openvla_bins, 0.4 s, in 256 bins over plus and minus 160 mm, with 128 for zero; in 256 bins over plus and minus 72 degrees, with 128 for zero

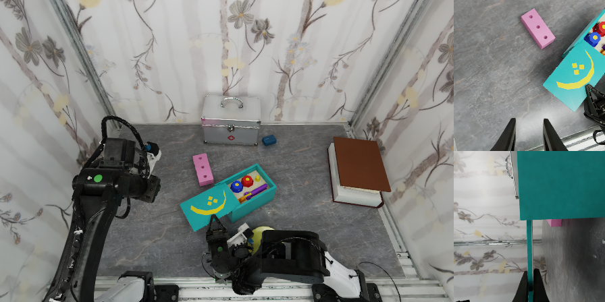R -43 226 831, -20 -75 63, -4 65 76, 7. L -212 102 712, 17 16 97, 95 25 -21, 29. Camera 881, 0 -63 -78

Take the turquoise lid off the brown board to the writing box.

132 126 130 128 129 127 7 128 128 128 128 128 128 76
